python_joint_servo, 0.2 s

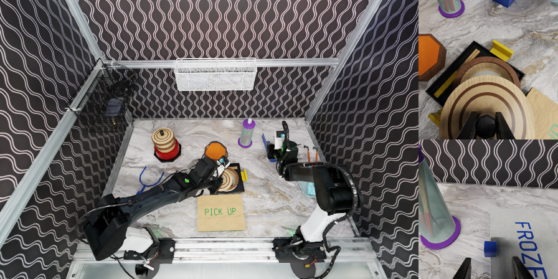R joints 4 101 42 37 -2 0, 465 -269 97, 92 9 -38, 10 -100 -1, 39. L joints -48 79 50 -15 1 -1, 255 14 133, 47 -53 -71, -75 -66 1, 19. Camera -124 53 879, 62 1 -78, 0 -100 -1
right.servo_j([0.074, 1.764, 0.724, 0.647, -0.032, -0.007])
right.gripper.move(0.039)
left.servo_j([-0.846, 1.382, 0.870, -0.256, 0.013, -0.011])
left.gripper.move(0.019)

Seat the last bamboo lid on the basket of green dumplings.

right.gripper.move(0.040)
left.servo_j([-0.844, 1.423, 0.899, -0.234, 0.011, -0.010])
left.gripper.move(0.006)
